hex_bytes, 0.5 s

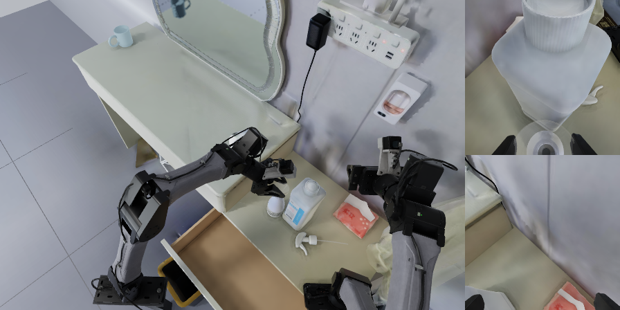R 359 634 381, 0 58 81, 100 3 -2, 92. L 151 763 390, 79 58 -20, -25 -1 -97, 46. Camera 932, 0 83 56, 100 0 0

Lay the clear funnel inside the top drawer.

8008008008008008000009049425E68FE5B0972881
